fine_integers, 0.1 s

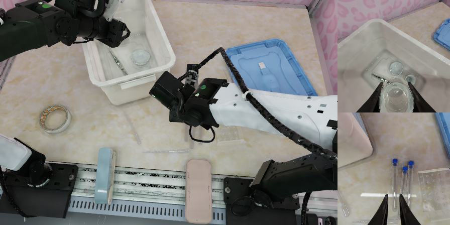R 206 -92 89, 47 2 -88, 4 -100 -1, 21. L 384 114 194, 61 -34 -71, -48 -88 0, 45. Camera -100 -60 700, 43 3 -90, 8 -100 0
20619,-9206,8858,-30303,-514,-7662,2110,38449,11358,19371,26559,-6807,10859,4450

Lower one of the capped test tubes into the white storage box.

20658,-9056,8808,-30259,-517,-7612,2088,38538,11387,18987,26622,-6741,10800,0
